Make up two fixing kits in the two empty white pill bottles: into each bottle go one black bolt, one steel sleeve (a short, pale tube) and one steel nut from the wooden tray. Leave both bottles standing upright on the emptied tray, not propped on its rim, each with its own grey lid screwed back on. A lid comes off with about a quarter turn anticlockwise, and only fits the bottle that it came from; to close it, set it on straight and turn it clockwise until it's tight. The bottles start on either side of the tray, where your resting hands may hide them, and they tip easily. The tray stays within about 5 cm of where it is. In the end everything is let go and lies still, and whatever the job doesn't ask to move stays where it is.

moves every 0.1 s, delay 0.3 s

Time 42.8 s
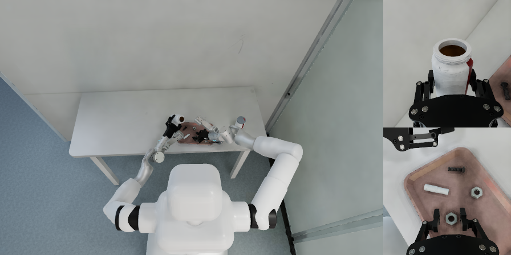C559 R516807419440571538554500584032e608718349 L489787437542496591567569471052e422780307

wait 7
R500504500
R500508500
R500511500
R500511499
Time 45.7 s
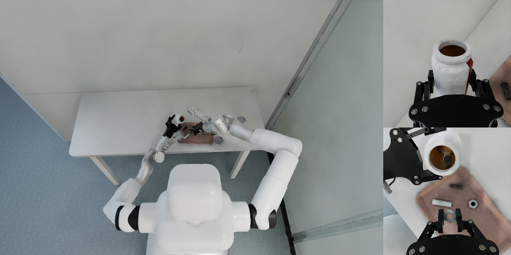C559 R509788421449578537560501580018e604710351 L489787437542496591567569471052e422780307

R484484511
R490493509
R494500507
R493502505
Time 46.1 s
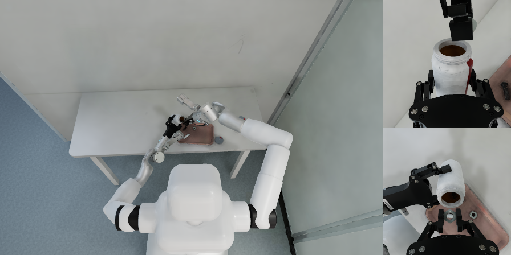C559 R499775426456582536564500577018e593703355 L489787437542496591567569471052e422780307

R494502504
R494502504
R495501503
R497500502
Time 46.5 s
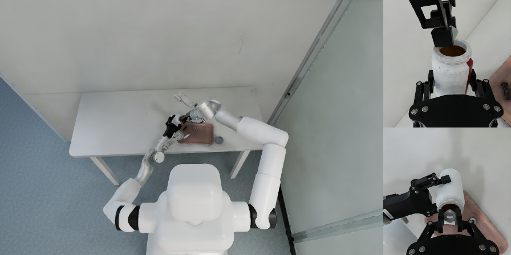C559 R496774429456582537564500577018e589703357 L489787437542496591567569471052e422780307

hold
hold
hold
hold
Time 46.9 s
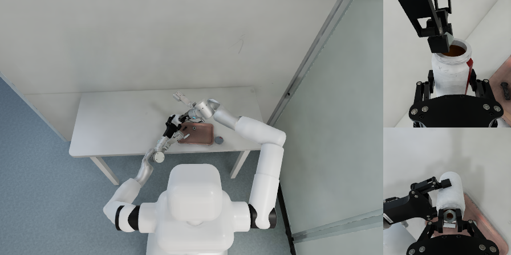C559 R495775430456582537564500577018e587704357 L489787437542496591567569471052e422780307

R500500499500500500514
R500500499500500500514
R500499499500500500512
hold
R509492494500500500536
R517486488499500500536
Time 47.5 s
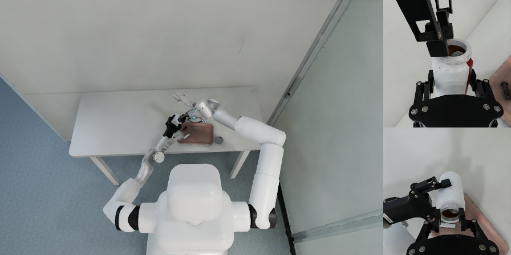C559 R495775430456582537564500577029e588704357 L489787437542497591567569471052e422780307

R526493489498497495524
R530504491497493491507
R528508493497493491500
R530509495497495492500
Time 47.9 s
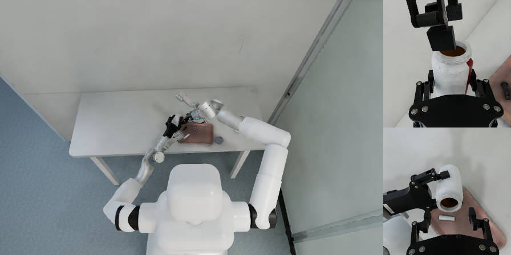C559 R500773427457583535563500577063e592702356 L489787437542497591567569471052e422780307

R532511495497494491500
R533512495497494491500
R533512495497494491500
R535512495496494490500
